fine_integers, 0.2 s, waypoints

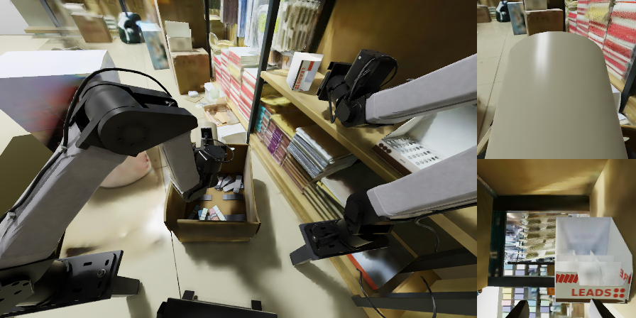R 418 -387 103, 95 -30 0, 0 0 -100, 49. L 381 20 -149, 99 1 -15, 1 -100 -1, 85. Camera -68 2 277, 64 -16 -75, -15 -98 8
41827,-38665,10337,-10524,14251,-14331,4897,38075,1996,-14936,-23689,30,-20407,8509

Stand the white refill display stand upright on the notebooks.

42650,-38231,10391,-10665,14067,-13836,5006,38086,2002,-14924,-23696,25,-20406,4445
